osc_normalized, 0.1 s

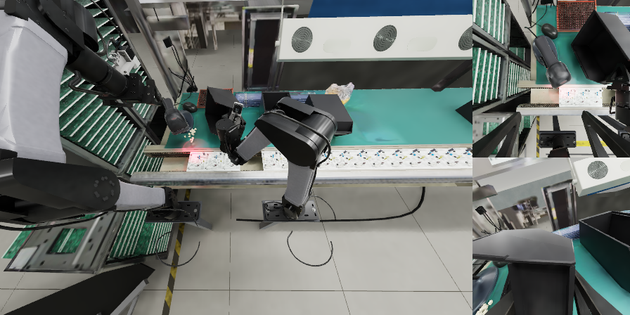R 378 -12 144, 99 -13 -8, -15 -96 -24, 55. L 274 270 300, 47 -1 -88, 0 -100 1, 92. Camera -99 -27 565, 52 1 -85, 0 -100 -2

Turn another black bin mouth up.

[0.015, -0.044, 0.032, 0.125, -0.032, 0.051, 0.74, 0.000, 0.000, 0.000, 0.000, 0.000, 0.000, -1.00]
